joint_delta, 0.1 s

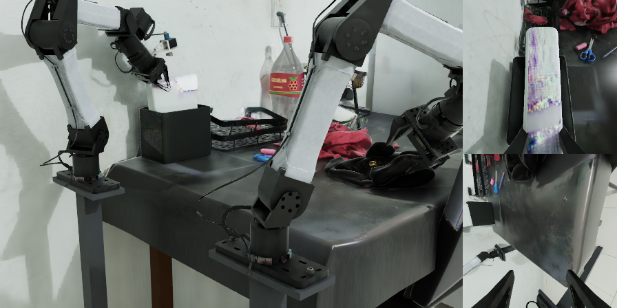R joints -28 111 88 -84 -44 -33, 324 -349 146, 14 71 -69, 2 -69 -72, 65. L joints 25 66 59 -44 15 21, 302 401 212, 66 2 -75, -1 -100 -3, 27. Camera -608 -892 401, 65 72 -24, 74 -67 0

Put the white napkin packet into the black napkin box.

L490519461539476486473
